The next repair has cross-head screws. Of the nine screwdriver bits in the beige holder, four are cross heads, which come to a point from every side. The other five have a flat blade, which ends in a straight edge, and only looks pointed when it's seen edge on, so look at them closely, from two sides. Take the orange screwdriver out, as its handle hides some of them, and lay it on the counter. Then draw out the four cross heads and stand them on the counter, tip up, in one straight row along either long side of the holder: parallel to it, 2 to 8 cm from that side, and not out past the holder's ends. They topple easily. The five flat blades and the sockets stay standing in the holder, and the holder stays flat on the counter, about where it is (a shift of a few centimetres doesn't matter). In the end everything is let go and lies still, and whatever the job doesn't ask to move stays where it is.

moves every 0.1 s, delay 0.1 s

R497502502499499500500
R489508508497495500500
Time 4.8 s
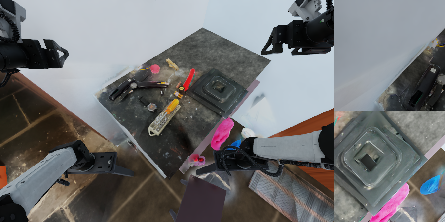C561 R589565338499587548600501500094 L413563337501554584600501498094

R476517516495490500500
R461528524491485500500
R447538528489481499500
R435547527487478498500
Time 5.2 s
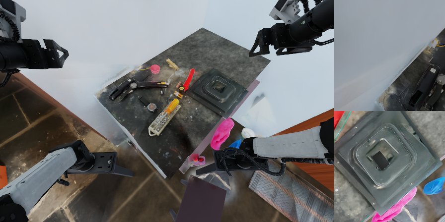C561 R577572344490591540598503517094 L413563337501554584600501498094

R424554521486476496500
R416559512486475494500
R412562500487474492500
R412564487487474490500
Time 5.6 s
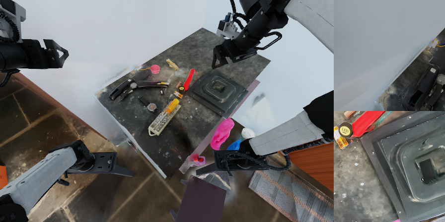C561 R548590348484597519587505549094 L413563337501555584600501498094

R418564476489475489500
R427561468490477488500
R439557463492480488500
R453549464494484489500
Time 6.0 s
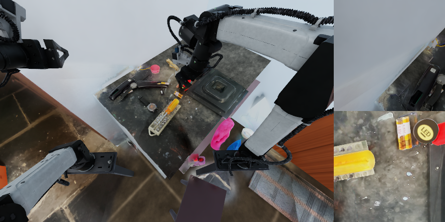C561 R520610337491600502567505574094 L413563337501555584600501498094

R469539469496488490500
R484527479498494492500
R496516490500498494500
R504510497500501495500
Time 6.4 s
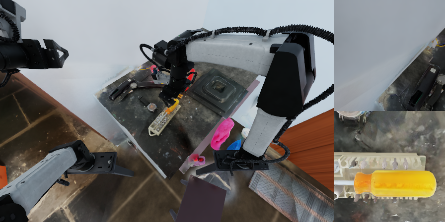C561 R509618329495600499557504582094 L413563337501555584600501498094

R507508499500502495500
R508507499499502495500
R508507498499502495500
R508507498499502494500
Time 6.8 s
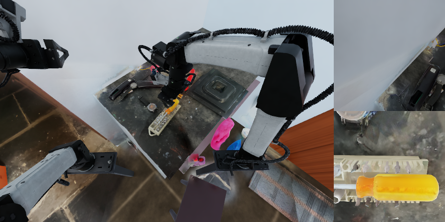C561 R509618330495600500557503582094 L413563337501555584600501498094

R508507498498502495500
R507505498498501496500
R506502497498501497500
R504500496
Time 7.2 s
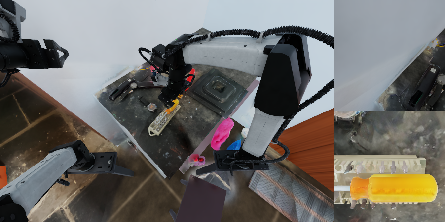C561 R510620330498600499559502581094 L413563337501555584600501498094

R503500497
R502500498
hold
hold
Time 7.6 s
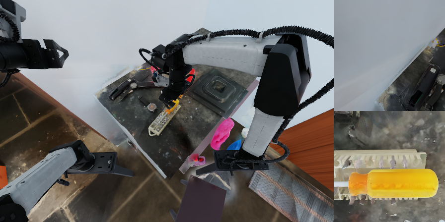C561 R511620329500600498559502581094 L413563337501555584600501498094

hold
hold
hold
R499499500500477501480
R499499500500454501480
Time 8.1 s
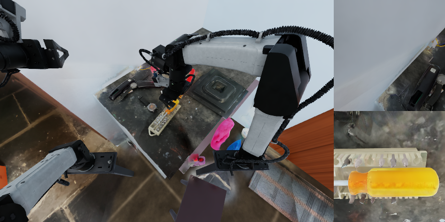C561 R511620329500600498557502582085 L413563337501555584600501498094

R499499500500435501469
R499499500500425501480
R499499501500420501480
R499499501500417501489
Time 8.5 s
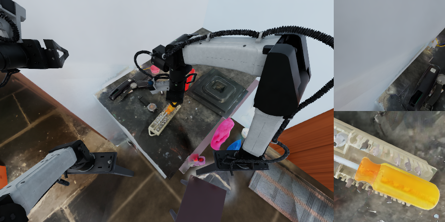C561 R511620329500600497498503600051 L413563337501555584600501498094

R499499500500416501494
R499499500500415501500
R499499500500438501500
R499499500500460501500
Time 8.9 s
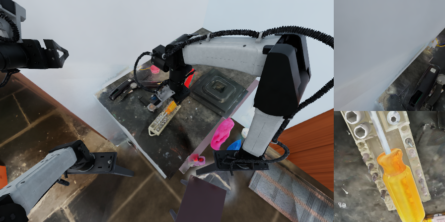C561 R511620329501600497431503572045 L413563337501555584600501498094

R498499500500479501500
R498499500500488501500
R499499500500493501500
R499499500500495501500
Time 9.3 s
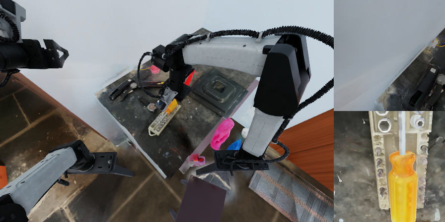C561 R511620329502600497420503561045 L413563337501555584600501498094

R499499500500497501500
hold
hold
hold
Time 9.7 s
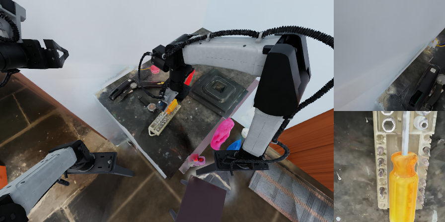C561 R511620329502600497418503558045 L413563337501555584600501498094

R502504510
R505509520
R506519524
R504524523
